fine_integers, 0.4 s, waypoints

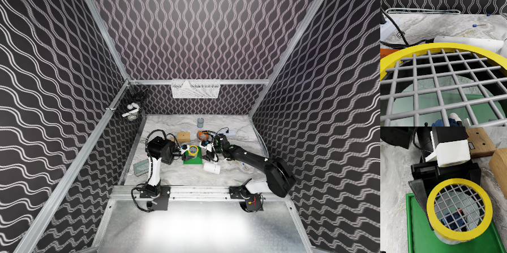R 245 -17 135, 17 81 -56, 98 -18 4, 93. L 275 48 45, 8 -99 -14, -100 -8 0, 70. Camera -126 58 887, 63 1 -78, 1 -100 -1
24514,-1746,13546,-17938,-15256,-9948,9261,27514,4786,4506,13772,-12730,11963,6977

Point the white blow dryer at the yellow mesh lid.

19792,-7349,11531,-19981,-15758,-7871,8858,27514,4786,4506,13768,-12733,11963,5966
